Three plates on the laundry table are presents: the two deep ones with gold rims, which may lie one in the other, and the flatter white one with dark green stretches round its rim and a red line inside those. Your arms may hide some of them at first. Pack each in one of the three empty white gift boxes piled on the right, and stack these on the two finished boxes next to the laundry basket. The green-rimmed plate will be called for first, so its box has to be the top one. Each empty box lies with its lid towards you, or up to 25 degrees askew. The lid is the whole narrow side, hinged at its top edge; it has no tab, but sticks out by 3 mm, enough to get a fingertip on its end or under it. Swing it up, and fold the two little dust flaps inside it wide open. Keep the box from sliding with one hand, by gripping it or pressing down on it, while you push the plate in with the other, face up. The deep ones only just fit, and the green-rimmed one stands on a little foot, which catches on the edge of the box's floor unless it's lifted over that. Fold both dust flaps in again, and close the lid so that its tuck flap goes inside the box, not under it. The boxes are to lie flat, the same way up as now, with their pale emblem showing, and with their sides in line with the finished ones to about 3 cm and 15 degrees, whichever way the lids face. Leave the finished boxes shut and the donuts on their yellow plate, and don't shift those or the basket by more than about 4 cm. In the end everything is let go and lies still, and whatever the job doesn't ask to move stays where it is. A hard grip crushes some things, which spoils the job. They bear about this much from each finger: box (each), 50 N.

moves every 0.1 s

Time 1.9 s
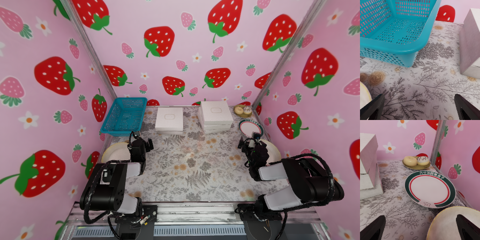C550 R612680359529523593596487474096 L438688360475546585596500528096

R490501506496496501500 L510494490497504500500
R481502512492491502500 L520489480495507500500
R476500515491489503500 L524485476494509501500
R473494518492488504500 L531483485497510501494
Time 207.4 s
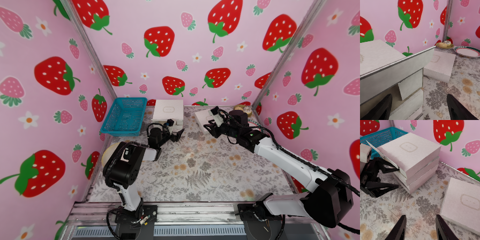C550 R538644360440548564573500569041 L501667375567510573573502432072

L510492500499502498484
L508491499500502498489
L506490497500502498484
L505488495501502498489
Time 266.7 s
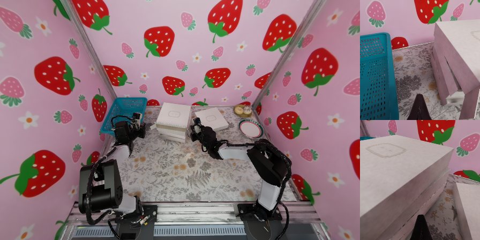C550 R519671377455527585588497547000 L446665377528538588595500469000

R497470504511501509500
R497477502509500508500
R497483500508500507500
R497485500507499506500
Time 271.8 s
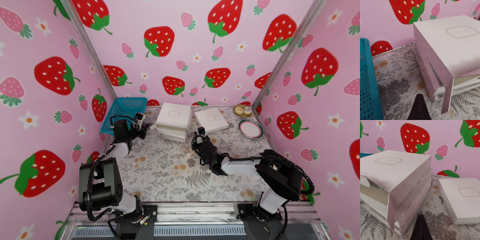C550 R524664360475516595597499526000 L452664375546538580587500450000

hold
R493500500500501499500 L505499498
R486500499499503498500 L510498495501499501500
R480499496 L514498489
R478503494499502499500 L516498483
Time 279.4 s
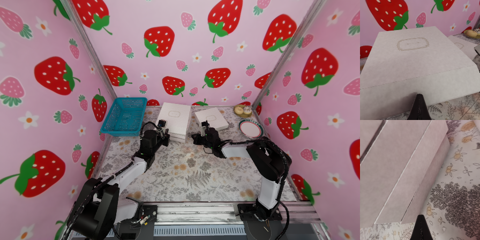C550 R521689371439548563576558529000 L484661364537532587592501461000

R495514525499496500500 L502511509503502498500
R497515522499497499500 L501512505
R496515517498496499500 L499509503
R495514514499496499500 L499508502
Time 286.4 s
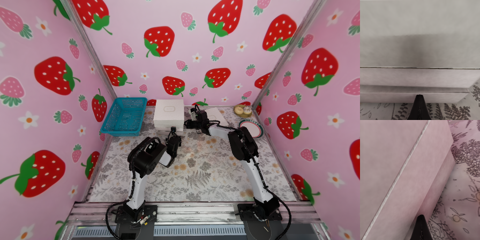C550 R508695403428549549569558543000 L491695380502532595600500498000

R498499498
R498499498 L502498499
R498499498 L502498500
R498499498 L502498500
R498499499 L501499500
R498499499
R498499499
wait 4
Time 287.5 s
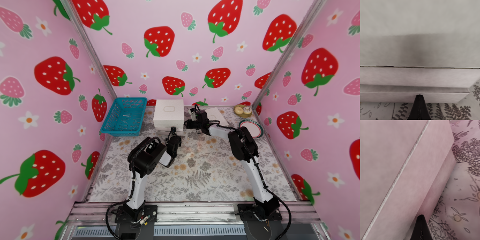C550 R508695402428549548569558544000 L491695380502532595600500498000

hold
hold
hold
hold
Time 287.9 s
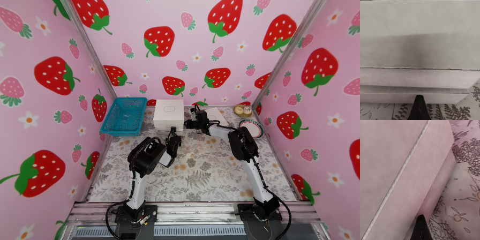C550 R508695402427549548569558544000 L491695380502531595600500498000

hold
R506493497499500500500 L498498488498499501500
R513487494498499499500 L496495478497498502500
R523472493497500499514 L498486466496499503508
R533456493497501498509 L504471462497500502508
R541446497502503497514 L518464472499504500510
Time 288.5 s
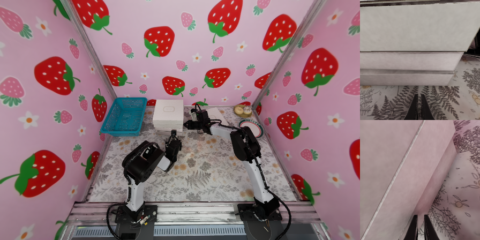C550 R510692398427553543568560542011 L493691371503534594600502496006

R544439502508504496507 L526469482498507500506
R544450503509504494505 L525484488495508501500
R548468500507505492509 L529489495494510502506
R553482496506505490509 L536483501496512501506
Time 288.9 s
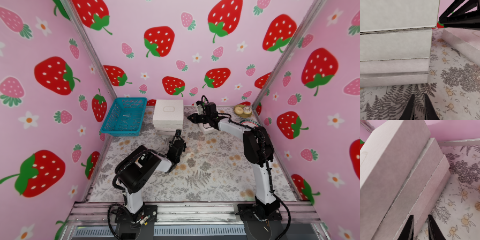C550 R518675398427550548569554548023 L501687367511537592599502488014

R552490495505506490505 L537480504498512500500
R555487496507506490509 L540480506498513500506
R557483496509506490509 L540483507497514501506
R554484496508506490505 L536487507497513501500
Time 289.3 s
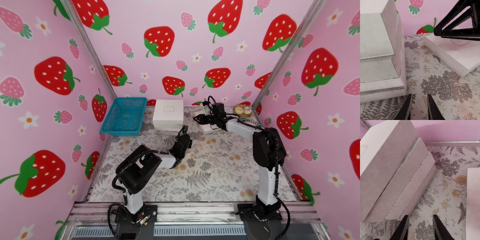C550 R530672395431552550573547550033 L513680371522536591597499476022

R556486495509506490510 L537493509496514503506
R557491494509506489510 L538500510495514504506
R553497493508506490505 L535502509495513504500
R555499493509506489509 L536500511496514504506
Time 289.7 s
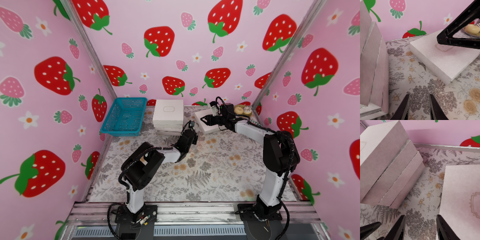C550 R542670392436554554576539552045 L524678375532538587594499466029

R556500492510506489509 L536498513496515504506
R552499493510506490505 L533498513496513504500
R553500494511507490509 L533498515496514504506
R553502493512506490509 L533499516496514504506
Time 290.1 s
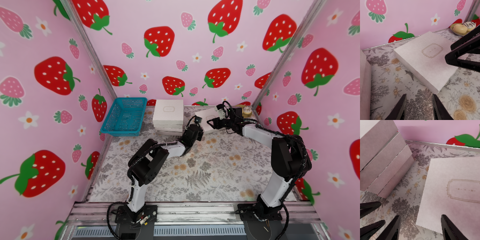C550 R554672388440555558579530553057 L534677381542540582589499455037

R550504493511506490505 L530501515496513504500
R551506493511506490509 L528502517496513504507
R551507493512506489509 L527502520496513504506
R547507492511506490505 L524501520497512503500
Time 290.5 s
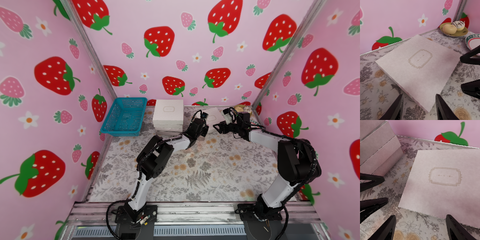C550 R565677384446556563582520553068 L545676388550542576584499445044

R547510493511506490509 L523503522497511503506
R548512494512505489509 L524504523497511503506
R545512494511505490505 L522504522498510503500
R542518498510505490510 L520508523498507503506
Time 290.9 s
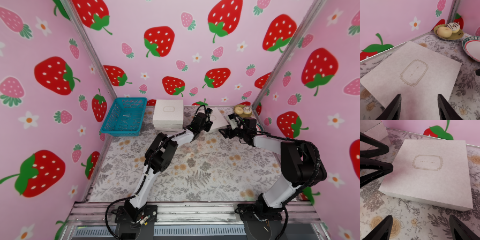C550 R576683381452556568585510552079 L553677396556542571579499438051

R535521502510505490509 L517511523498504503506
R532525504509504491505 L516511524499502503500
R526532505505505493509 L512511520499502503506
R521532505501505495509 L508509516499502502506
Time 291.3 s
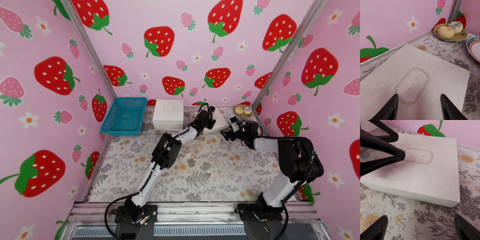C550 R581689382455553571585502553092 L559682404557543570578500437059

R517526505501505497505 L505505513
R516520504501505497500 L503502512
R516517504500505498500 L502500510
R516515503500505498500 L502500508
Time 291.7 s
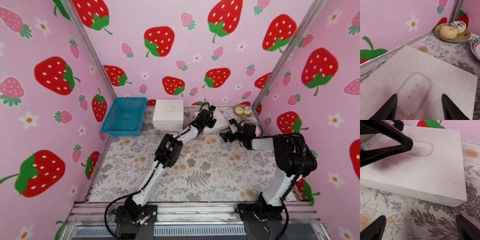C550 R581694383455554571585501553094 L560683407557543570578499437061

R516515503500505498500 L501500507
R516514504500505498500 L501501507
R516513505500505498500 L501501507
R516511505500505498500 L501501506500501501500
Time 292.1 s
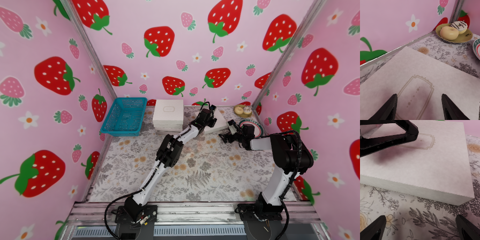C550 R581698384455555570585501553094 L562684409557543570578499437061

R516507505500505498500 L499499504
R516503504501505498500 L498498502
R516502503501505498500 L498496502
R516503502500505498500 L498495502
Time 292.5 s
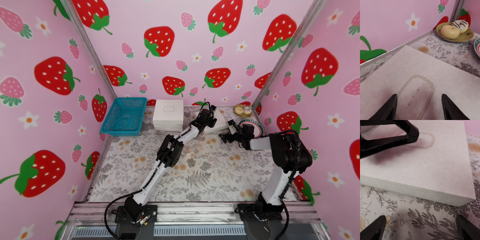C550 R581699384455555571585501553094 L562685410557543570578499437061

R516504502500505498500 L498495502
R514504502500505498500 L499496502
R509504501500504498500 L499497501
R505504500500503499500
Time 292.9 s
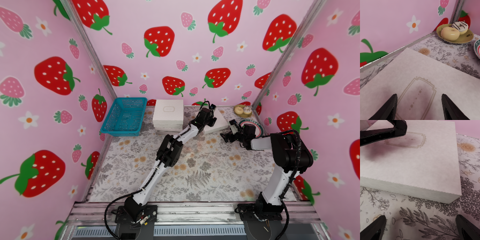C550 R585698385458554573586500551094 L561684410557543570577500437061

R503504499 L500502499
R502504498
R501504497
R500504496
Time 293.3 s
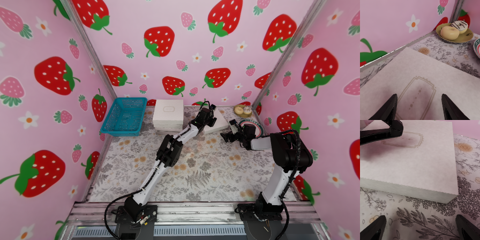C550 R585699386459554573587499550094 L561684410558543569577500436061

R500503497
R500502498
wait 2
R497501503 L501508501
R495501507 L501514501501500499500
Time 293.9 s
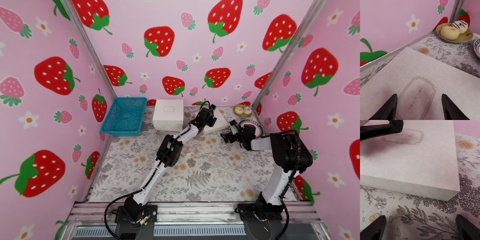C550 R585700385459555573587499549094 L561685410557543569577500436061

R495500508 L501516501
R494496511 L501516501
R494493512 L501514500
R493493512 L501513500
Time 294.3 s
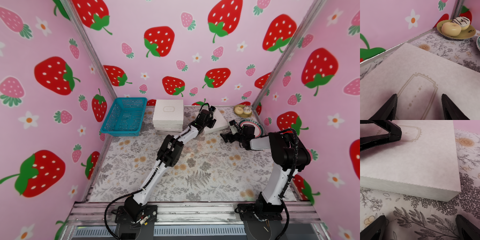C550 R585701386460555573587500548094 L561688410558543570577500436061

R493494511 L500514500
R493494510 L500514500500500500500
R493495509 L500515499
R493495508 L500514499
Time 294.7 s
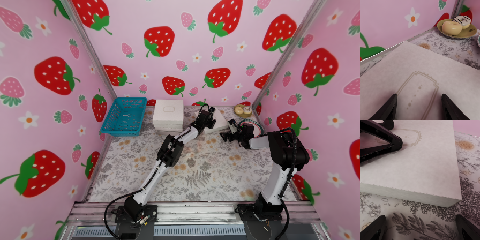C550 R585701388460555573588499548094 L562690411558542570577500436061

R494495507 L499514499
R495496506 L499514499
R495496505 L499514498
R495496505 L499514498
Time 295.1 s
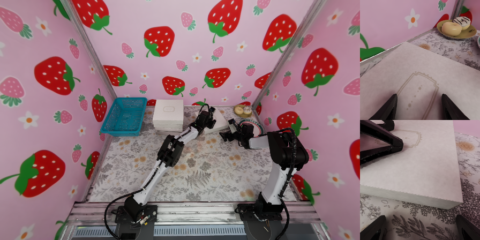C550 R584700389460555573588499548094 L562690411558541570577500436061

R495496505 L499514498
R495496504 L499514498
R497499501 L499513498
L498513498498500502500
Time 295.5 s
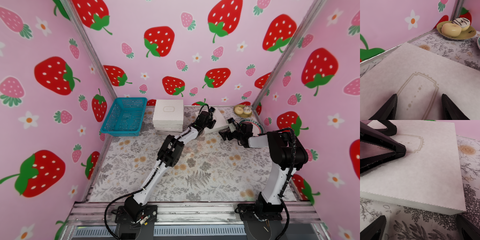C550 R583699390459555573587499549094 L562690411559540571577500436061

L498513498497499502500
L498513497497499502500
L498513497497500502500
L498513497497500502500
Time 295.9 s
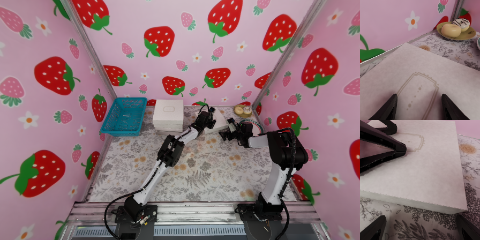C550 R583700389459555573587500549094 L562690411559539571577500436061

L498512497497499503500
L498512497496499503500
L498512497496500503500
L498512497496500503500
L499512497497500503500
L498511497497500503500
L498511497497500503500
L498511498497500502500
L498510498497500502500
L498509498497500502500
L499509498497500502500
L499509498498500502500
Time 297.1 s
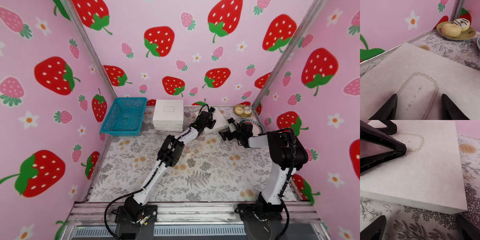C550 R583700389459555573587500549094 L562690411559540571577500436061

L499509498
L499509498
L498509498
L498509499
L498509499
L498508499
L498508498
R500499501 L498509498
L498509498
L498509498
L498509499
L498509498
L498509498
L498509498
L498509498
L498509498
L498509499
L498509499
L498509498
L499509498
L498509498
L498509499
R500501500500500500493 L498509499
R500501500499500500493 L498509498
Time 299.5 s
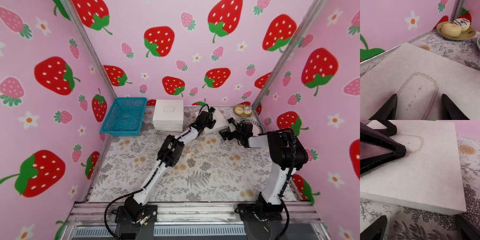C550 R583699390459555573587499549090 L562690411559540571577500436061

L498509498
L498509499
L498509499
L499509498
R500501500500500500491 L499509498
